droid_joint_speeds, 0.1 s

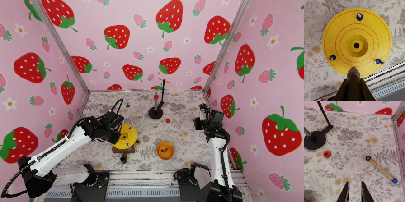R joints -17 55 46 -35 -18 -16, 289 -347 208, 75 8 -66, 10 -100 0, 20. L joints -43 71 69 -74 -6 -16, 182 156 199, 24 -10 -97, -45 -89 -3, 22. Camera -126 -56 898, 64 0 -77, -1 -100 -1

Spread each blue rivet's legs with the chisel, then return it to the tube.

[0.00, 0.00, 0.00, 0.00, 0.00, 0.00, 0.79, 0.33, -0.01, -0.02, 0.00, 0.02, 0.05, 0.88]
